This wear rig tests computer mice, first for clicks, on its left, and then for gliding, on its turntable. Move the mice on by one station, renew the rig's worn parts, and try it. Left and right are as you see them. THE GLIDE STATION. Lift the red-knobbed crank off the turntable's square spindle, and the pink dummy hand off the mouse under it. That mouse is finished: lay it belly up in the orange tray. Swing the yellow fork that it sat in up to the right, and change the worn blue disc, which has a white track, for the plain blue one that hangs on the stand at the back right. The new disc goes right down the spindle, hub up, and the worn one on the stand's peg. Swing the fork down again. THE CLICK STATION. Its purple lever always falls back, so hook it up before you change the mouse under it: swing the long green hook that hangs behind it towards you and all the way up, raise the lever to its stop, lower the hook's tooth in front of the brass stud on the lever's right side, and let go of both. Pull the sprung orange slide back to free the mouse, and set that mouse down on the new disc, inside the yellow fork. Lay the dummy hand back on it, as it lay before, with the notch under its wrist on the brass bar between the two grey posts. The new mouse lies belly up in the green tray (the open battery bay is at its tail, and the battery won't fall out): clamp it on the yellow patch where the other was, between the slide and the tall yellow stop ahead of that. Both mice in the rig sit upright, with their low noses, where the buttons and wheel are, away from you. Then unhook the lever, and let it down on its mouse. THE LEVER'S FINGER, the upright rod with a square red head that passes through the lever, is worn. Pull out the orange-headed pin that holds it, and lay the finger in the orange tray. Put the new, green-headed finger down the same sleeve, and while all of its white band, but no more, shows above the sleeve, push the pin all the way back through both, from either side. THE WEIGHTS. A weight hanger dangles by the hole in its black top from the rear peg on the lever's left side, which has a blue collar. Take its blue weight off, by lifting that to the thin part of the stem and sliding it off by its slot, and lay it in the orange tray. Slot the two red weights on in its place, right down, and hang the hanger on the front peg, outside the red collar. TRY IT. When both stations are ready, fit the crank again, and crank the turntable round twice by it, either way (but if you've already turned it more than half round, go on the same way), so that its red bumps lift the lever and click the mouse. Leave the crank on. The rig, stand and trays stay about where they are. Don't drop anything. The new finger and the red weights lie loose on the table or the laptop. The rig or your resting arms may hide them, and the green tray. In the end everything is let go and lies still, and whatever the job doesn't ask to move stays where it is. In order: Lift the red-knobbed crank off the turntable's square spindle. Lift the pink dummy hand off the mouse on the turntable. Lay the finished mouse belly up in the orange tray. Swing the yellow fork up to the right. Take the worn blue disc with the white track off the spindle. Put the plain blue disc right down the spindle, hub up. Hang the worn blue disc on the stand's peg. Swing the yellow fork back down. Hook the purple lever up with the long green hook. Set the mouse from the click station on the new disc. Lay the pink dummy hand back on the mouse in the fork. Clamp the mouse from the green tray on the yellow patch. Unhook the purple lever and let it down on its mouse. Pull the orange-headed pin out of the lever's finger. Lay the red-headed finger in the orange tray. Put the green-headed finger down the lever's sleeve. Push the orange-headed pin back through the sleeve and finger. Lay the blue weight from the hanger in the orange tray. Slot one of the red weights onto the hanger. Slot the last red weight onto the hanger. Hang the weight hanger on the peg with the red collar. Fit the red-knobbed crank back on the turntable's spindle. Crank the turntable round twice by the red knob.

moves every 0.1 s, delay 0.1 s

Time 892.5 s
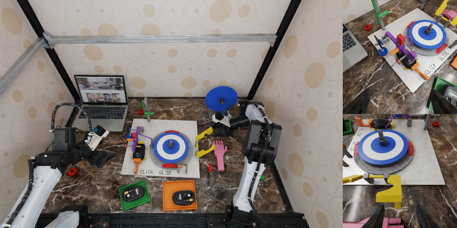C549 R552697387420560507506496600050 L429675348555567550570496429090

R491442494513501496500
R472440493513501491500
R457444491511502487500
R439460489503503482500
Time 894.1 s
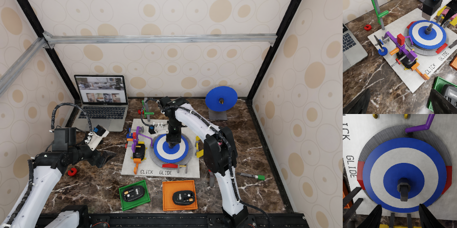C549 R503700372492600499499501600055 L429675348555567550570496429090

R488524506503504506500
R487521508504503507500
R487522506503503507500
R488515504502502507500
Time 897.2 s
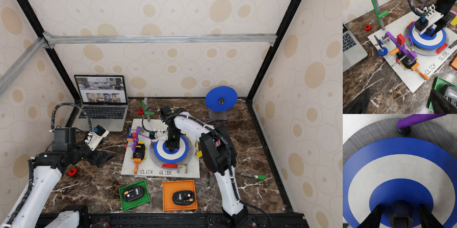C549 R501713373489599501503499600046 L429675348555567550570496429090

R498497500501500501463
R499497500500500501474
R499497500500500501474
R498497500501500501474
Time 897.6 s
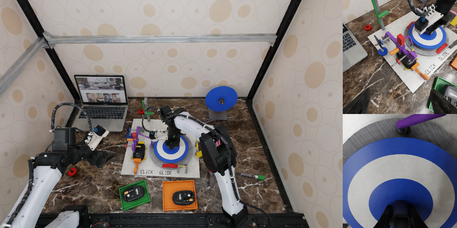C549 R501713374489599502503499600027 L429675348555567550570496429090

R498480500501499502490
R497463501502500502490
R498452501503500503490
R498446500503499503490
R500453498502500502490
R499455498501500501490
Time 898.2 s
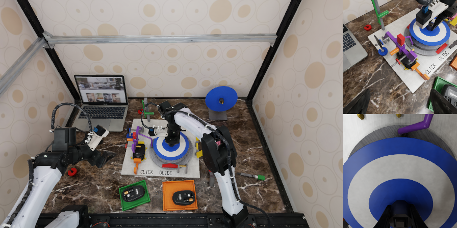C549 R501705374490599500503500600027 L429675348555567550570496429090

R504448497503500503490
R508441496506500504490
R531440490508502504490
R551435485510503504490
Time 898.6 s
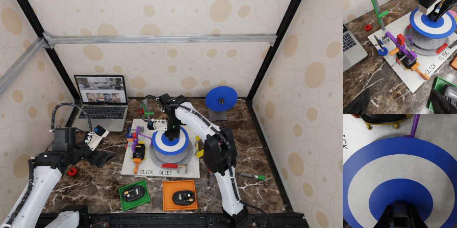C549 R500694375488599503503497600027 L429675348555567550570496429090

R569433487513504505490
R576437489515504504490
R578454498514503502490
R578468504512502499490
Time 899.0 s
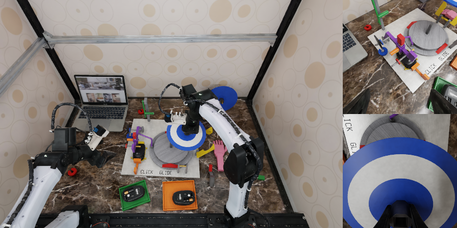C549 R522676372484597515513487598027 L429675348555567550570496429090

R580481513511502497490
R581487517510502496490
R581490517511501495490
R580489517513501494490
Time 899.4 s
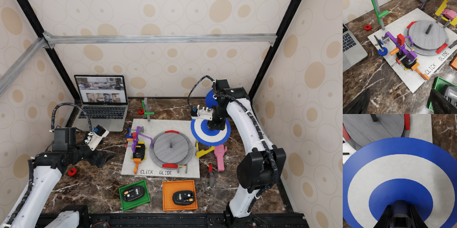C549 R550672376488597523523481595027 L429675348555567550570496429090

R577499517510500494490
R574508519507500495490
R564526524500499497490
R556545531493499500490
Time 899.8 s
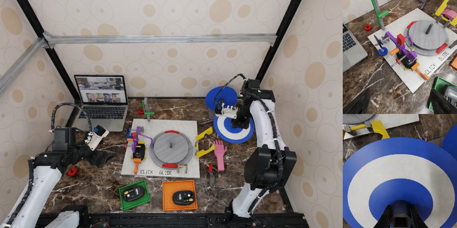C549 R577674381495596527530475592027 L429674348555567550570496429090

R545556535489498502490
R539556536488498503490
R531549529489498504490
R525544523490499504490
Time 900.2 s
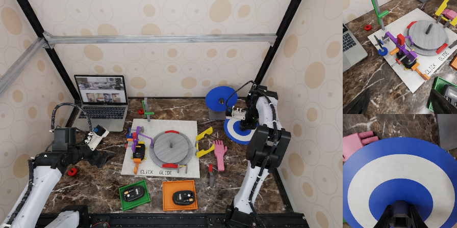C549 R594696391493599512533491594027 L429674348555567550570496429090

R514539509493499503490
R506537500496498502490
R500531497498498501490
R499529500
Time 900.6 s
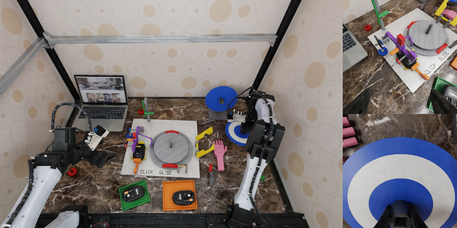C549 R599712394490599503534500594027 L429674348555567550570496429090

R500525504502498500490
R500525503502498500490
R500517503502498500490
R499509502502498500490
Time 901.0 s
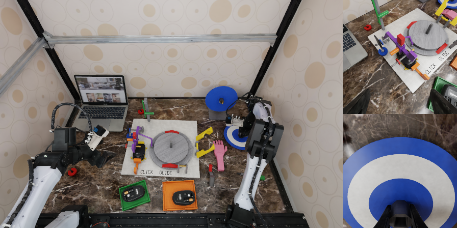C549 R599720394490599503534500594027 L429674348555567550570496429090

R499502502502498500490
hold
R498499499
R499499498
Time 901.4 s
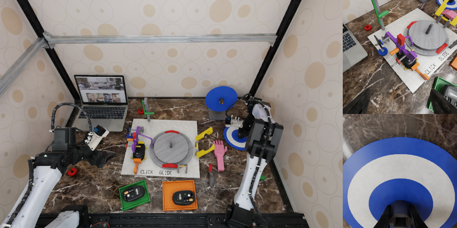C549 R599722395490599505534499594027 L429674348555567550570496429090

R499499498
R499499498
R499499498
R499499498
R499499498
R499499498
R499499498
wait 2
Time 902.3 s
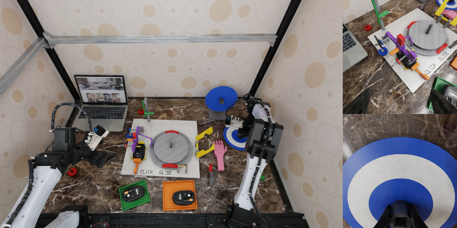C549 R599722395490599505533499594027 L429674348555567550570496429090

hold
hold
R501499500500500500534
R501499499500500500534
R500499500500500500529
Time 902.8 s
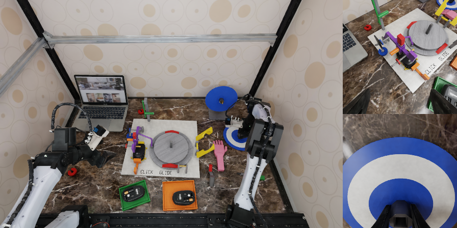C549 R599722395490599505533499595044 L429674348555567550570496429090

hold
hold
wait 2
R501485499
R501471499
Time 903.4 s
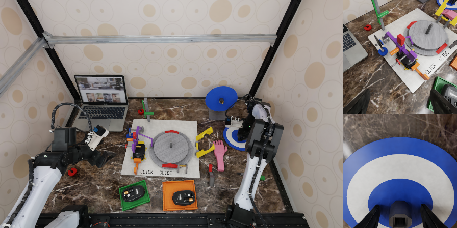C549 R599722395490599505532498595059 L429674348555567550570496429090

R500461501503500499496
R499455505507499498500
R492457508516497497500
R488460514524496495500
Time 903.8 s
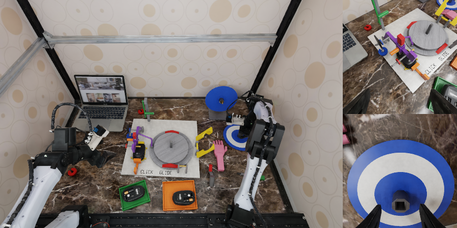C549 R599713395491599508532495595056 L429674348555567550570496429090

R483463520533495494500
R481463533540493493500
R480461542545492492500
R482457548549492491500
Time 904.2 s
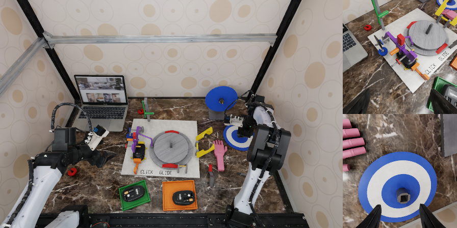C549 R593707394494596529527474593056 L429674348555567550570496429090

R483454550550492490500
R483450550551492490500
R484449549549493491500
R485449546548494492500
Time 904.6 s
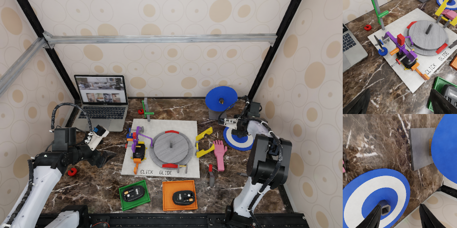C549 R586701402497579561517440578056 L429674348555567550570496429090

R487450542544494493500
R487450537542495493500
R488452534540495493500
R487456531539495494500
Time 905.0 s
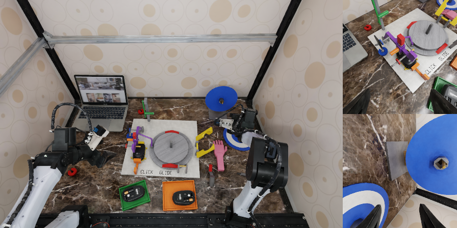C549 R582696409497556583509418556056 L429674348555567550570496429090

R487464528537495494500
R487475525535495494500
R488481528530496495500
R489480533528497496500
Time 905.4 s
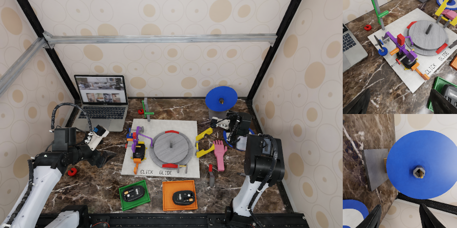C549 R578693416495533594503406533056 L429674348555567550570496429090

R491477542522498497500
R491478549517498497500
R495476538513499498500
R500475523512501499500
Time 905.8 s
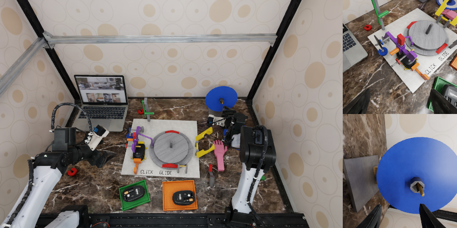C549 R575693426492521597500402521056 L429674348555567550570496429090

R502481510509501499500
R501485507508501499500
R501486507507501500500
R501486507507501500500
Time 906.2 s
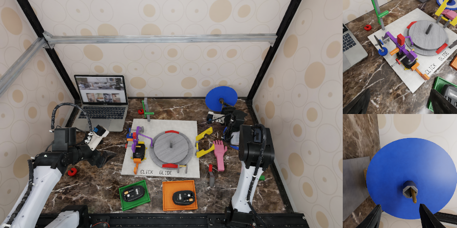C549 R575691429492518598499402518056 L429674348555567550570496429090

R501487507507501500500
R501487507507501500500
R501487507507501500500
R501487507507501500500
R501487507507501500500
R501487507506501500500
R501489505505501500500
R500492504503501500500
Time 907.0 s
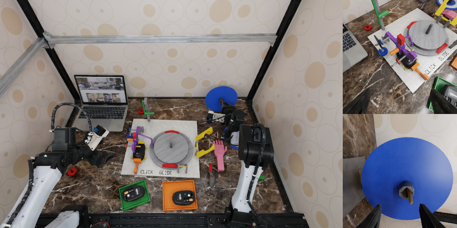C549 R575689430492514599498401514056 L429674348555567550570496429090

R500495502
R500497502
R500497502
R500497502
R500497502
R500497502
R500497502
R500498501
